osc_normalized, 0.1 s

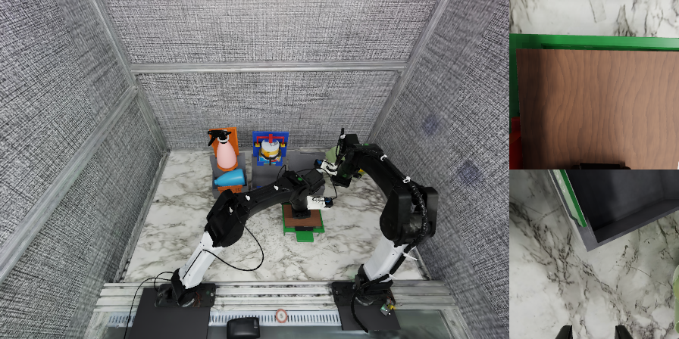R 392 -280 149, 28 2 -96, 86 -44 24, 26. L 271 -127 96, 9 -26 -96, -99 1 -10, 24. Camera -156 56 856, 66 1 -75, -1 -100 -2

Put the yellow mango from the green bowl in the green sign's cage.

[0.000, 0.000, 0.000, 0.000, 0.000, 0.000, 0.44, 0.000, 0.001, 0.004, 0.000, 0.000, 0.000, 1.00]
